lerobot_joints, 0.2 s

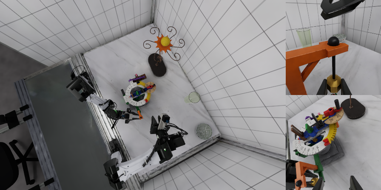R joints -4 98 91 -68 -55 -50, 361 -194 234, 19 81 -56, 85 -42 -32, 38. L joints -70 119 52 66 -36 1, 268 -142 139, 83 -56 -3, -56 -83 -3, 20. Camera 297 -149 976, 8 16 -98, 89 -45 0
{"right_j1.pos": -4.0, "right_j2.pos": 98.1, "right_j3.pos": 91.1, "right_j4.pos": -68.0, "right_j5.pos": -55.0, "right_j6.pos": -50.4, "right_grip.pos": 39, "left_j1.pos": -70.2, "left_j2.pos": 118.7, "left_j3.pos": 51.8, "left_j4.pos": 66.0, "left_j5.pos": -36.4, "left_j6.pos": 0.9, "left_grip.pos": 20}

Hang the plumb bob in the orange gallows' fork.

{"right_j1.pos": -4.0, "right_j2.pos": 98.1, "right_j3.pos": 91.1, "right_j4.pos": -68.0, "right_j5.pos": -55.0, "right_j6.pos": -50.4, "right_grip.pos": 38, "left_j1.pos": -70.2, "left_j2.pos": 118.7, "left_j3.pos": 51.8, "left_j4.pos": 66.0, "left_j5.pos": -36.4, "left_j6.pos": 0.9, "left_grip.pos": 39}
